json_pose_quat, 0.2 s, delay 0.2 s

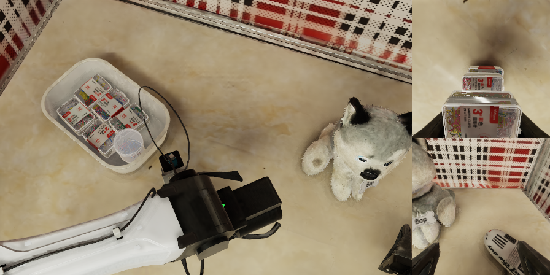R 381 -303 113, 98 -3 -21, -2 -100 4, 90. L 279 71 103, 18 16 -97, 64 -77 -1, 68. Camera 150 -1 782, 39 14 -91, 33 -94 0
{"right": {"position": [0.381, -0.303, 0.113], "rotation": [0.022, 0.779, 0.004, 0.627], "gripper": 0.090}, "left": {"position": [0.279, 0.071, 0.103], "rotation": [0.046, -0.933, -0.340, -0.113], "gripper": 0.068}}

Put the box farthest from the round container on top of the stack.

{"left": {"position": [0.289, 0.076, 0.064], "rotation": [0.041, -0.934, -0.335, -0.119], "gripper": 0.058}}
